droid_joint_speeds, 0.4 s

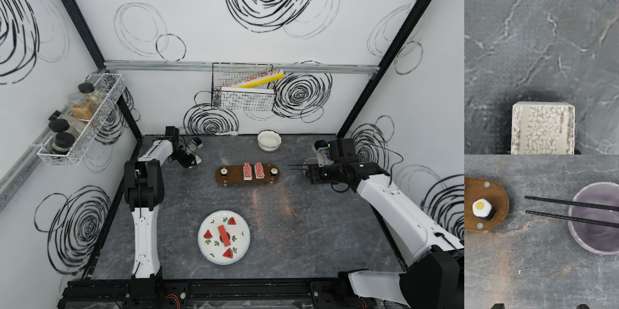R joints 6 80 67 -42 -1 0, 361 -255 189, 57 8 -82, 14 -99 0, 49. L joints 1 141 115 -44 21 46, 551 250 18, 33 -37 -87, -75 -66 -1, 36. Camera -57 67 800, 64 -2 -77, -1 -100 1

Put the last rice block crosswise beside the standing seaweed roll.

[0.00, 0.00, 0.00, 0.00, 0.00, 0.00, 0.45, -0.02, -0.13, 0.19, -0.35, -0.06, -0.10, 0.72]
